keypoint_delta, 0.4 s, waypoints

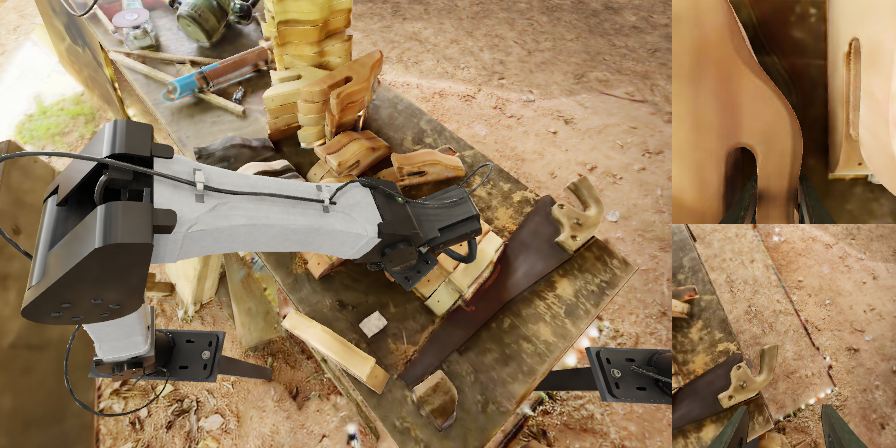R 525 276 315, -4 80 59, 97 -11 23, 52. L 107 514 206, 24 94 25, 65 4 -76, 27. Camera 556, -2 88 48, 100 2 0

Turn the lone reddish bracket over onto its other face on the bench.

R440547498455483493425449555 L489390495515487521549493479
